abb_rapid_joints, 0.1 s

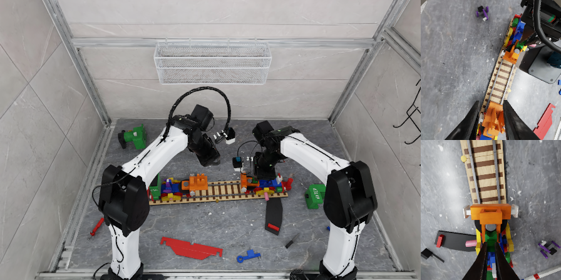R joints 25 112 90 -63 -9 -63, 346 -119 110, 2 18 -98, 100 -5 1, 12. L joints -28 111 102 -59 18 34, 377 42 185, 16 -45 -88, -92 -39 2, 36. Camera -120 65 888, 64 -1 -77, 0 -100 1
T_ROB_R: MoveAbsJ [24.6,111.8,90.3,-63.4,-9.1,-62.8], vmax, fine, tool0;
T_ROB_R: g_MoveTo 11.6;
T_ROB_L: MoveAbsJ [-28.4,111.0,101.9,-58.9,17.9,34.5], vmax, fine, tool0;
T_ROB_L: g_MoveTo 35.7;

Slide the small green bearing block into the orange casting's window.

T_ROB_R: MoveAbsJ [22.9,110.2,87.8,-60.5,-13.5,-64.6], vmax, fine, tool0;
T_ROB_R: g_MoveTo 0.0;
T_ROB_L: g_MoveTo 34.9;
